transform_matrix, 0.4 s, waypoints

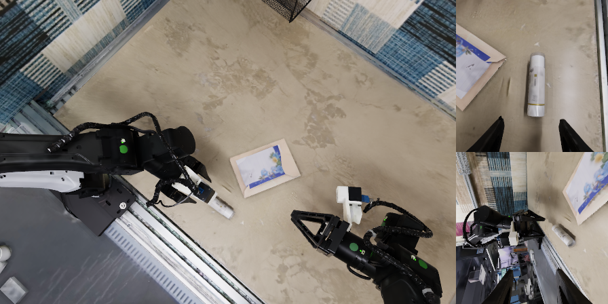R 237 -116 152, -13 95 -28, 1 -28 -96, 46. L 152 93 63, 9 -63 -77, -99 -11 -2, 58. Camera 142 -2 771, 17 14 -98, 64 -77 1
right matrix: 0.992 0.006 -0.125 0.237 0.122 -0.281 0.952 -0.116 -0.030 -0.960 -0.279 0.152; gripper: 0.046
left matrix: 0.072 -0.993 0.091 0.152 -0.770 -0.113 -0.627 0.093 0.634 -0.025 -0.773 0.063; gripper: 0.058

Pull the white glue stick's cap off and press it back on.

right matrix: 0.992 0.008 -0.126 0.237 0.123 -0.281 0.952 -0.116 -0.027 -0.960 -0.279 0.152
left matrix: 0.079 -0.995 0.054 0.143 -0.789 -0.095 -0.606 0.108 0.609 0.005 -0.793 0.073
